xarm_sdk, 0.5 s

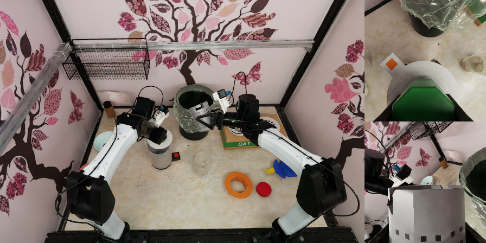R 394 -25 312, 33 92 -21, 74 -39 -55, 76. L 377 160 222, 43 -29 -86, -57 -82 -1, 56. Camera -132 62 905, 65 0 -76, -2 -100 -1
right.set_servo_cartesian([394.0, -24.7, 311.5, -110.5, -54.0, -2.9])
right.set_gripper_position(708)
left.set_servo_cartesian([376.7, 159.6, 222.0, -179.4, -31.1, -35.3])
left.set_gripper_position(520)

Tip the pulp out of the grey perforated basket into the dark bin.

right.set_servo_cartesian([464.0, -11.9, 339.1, -113.7, -36.5, -8.5])
right.set_gripper_position(324)
left.set_servo_cartesian([372.9, 164.5, 203.5, -179.5, -30.8, -35.3])
left.set_gripper_position(140)
